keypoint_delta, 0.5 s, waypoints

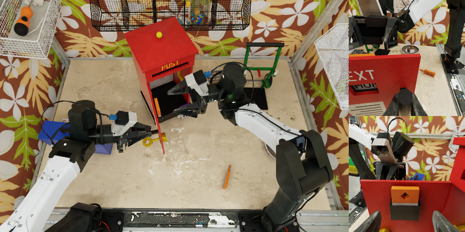R -11 568 336, -97 -1 -25, -25 -3 97, 65. L -91 599 252, 97 21 16, 16 0 -99, 17. Camera 855, -1 89 45, 100 2 0

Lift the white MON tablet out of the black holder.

R456505487504500494500504502 L500500500497500515502500485
